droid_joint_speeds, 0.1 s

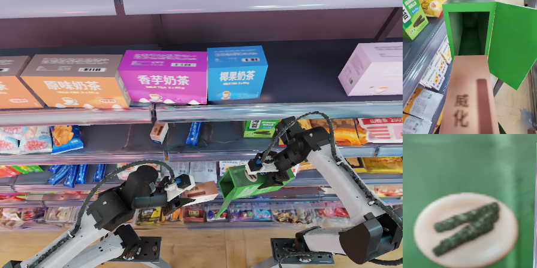R joints 19 79 76 -81 -37 -85, 192 -134 128, -12 60 -79, 96 27 6, 70. L joints -47 40 43 -38 21 17, 127 86 143, 27 -81 -52, -96 -28 -5, 38. Camera -123 33 837, 57 2 -82, 1 -100 -2

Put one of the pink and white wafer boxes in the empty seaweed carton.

[0.00, 0.00, 0.00, 0.00, 0.00, 0.00, 0.26, -0.07, 0.16, 0.00, 0.16, -0.04, -0.02, 0.61]
